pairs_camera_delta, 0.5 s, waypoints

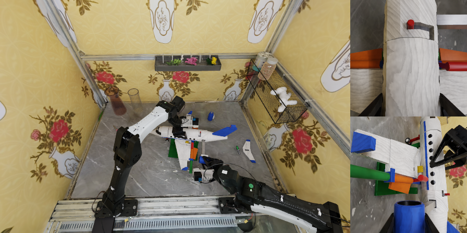R 149 227 726, -48 -33 82, 7 -94 -34, 36. L 61 93 826, 52 59 62, -13 77 -63, 68. Camera 849, 0 -64 -77

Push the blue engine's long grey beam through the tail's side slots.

R: position x=+1 y=-4 z=+4 rotation rx=-0.2 ry=+0.0 rz=+0.2 grip=-13 | L: position x=-2 y=+9 z=+5 rotation rx=-0.5 ry=+0.5 rz=+2.2 grip=-14
